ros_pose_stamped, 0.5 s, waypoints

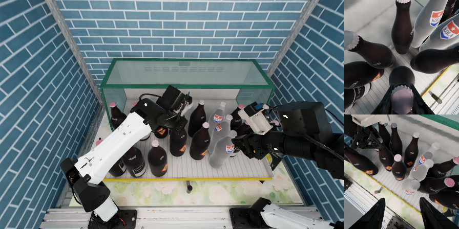R 192 -175 387, 58 39 -71, 56 -83 1, 59. L 317 18 294, 44 -40 -80, -68 -74 0, 28. Camera -61 61 798, 65 -2 -76, -1 -100 1
right_pose: {position: {x: 0.1916, y: -0.1748, z: 0.3870}, orientation: {x: -0.884, y: -0.274, z: -0.362, w: 0.107}}
right_gripper: {position: 0.0588}
left_pose: {position: {x: 0.3170, y: 0.0176, z: 0.2942}, orientation: {x: 0.885, y: -0.344, z: 0.293, w: 0.113}}
left_gripper: {position: 0.0277}

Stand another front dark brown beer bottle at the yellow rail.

right_pose: {position: {x: 0.1916, y: -0.1749, z: 0.3870}, orientation: {x: -0.885, y: -0.274, z: -0.362, w: 0.106}}
right_gripper: {position: 0.0594}
left_pose: {position: {x: 0.3001, y: 0.0125, z: 0.3400}, orientation: {x: 0.860, y: -0.351, z: 0.344, w: 0.140}}
left_gripper: {position: 0.0000}
